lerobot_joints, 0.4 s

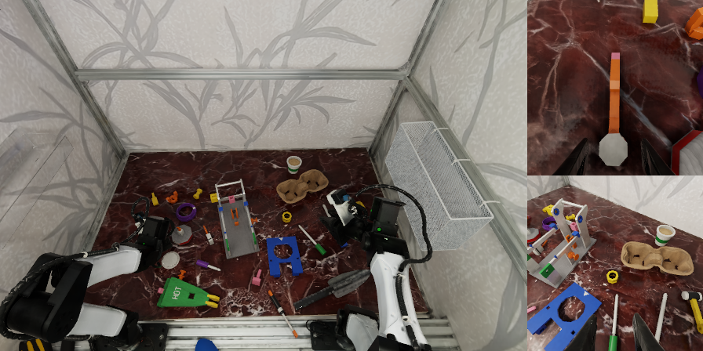R joints -16 56 40 -29 -45 -36, 283 -262 200, 67 55 -50, 63 -77 0, 35. L joints -14 82 24 -1 -28 -37, 292 308 27, 56 34 -76, 52 -86 0, 48. Camera -121 -72 892, 63 0 -78, -1 -100 0
{"right_j1.pos": -15.6, "right_j2.pos": 56.0, "right_j3.pos": 39.7, "right_j4.pos": -29.1, "right_j5.pos": -45.0, "right_j6.pos": -35.8, "right_grip.pos": 37, "left_j1.pos": -13.8, "left_j2.pos": 81.8, "left_j3.pos": 24.4, "left_j4.pos": -0.7, "left_j5.pos": -27.8, "left_j6.pos": -37.3, "left_grip.pos": 51}

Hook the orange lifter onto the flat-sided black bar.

{"right_j1.pos": -15.6, "right_j2.pos": 56.0, "right_j3.pos": 39.7, "right_j4.pos": -29.1, "right_j5.pos": -45.0, "right_j6.pos": -35.8, "right_grip.pos": 37, "left_j1.pos": -13.1, "left_j2.pos": 82.8, "left_j3.pos": 24.2, "left_j4.pos": -0.2, "left_j5.pos": -26.1, "left_j6.pos": -36.1, "left_grip.pos": 52}
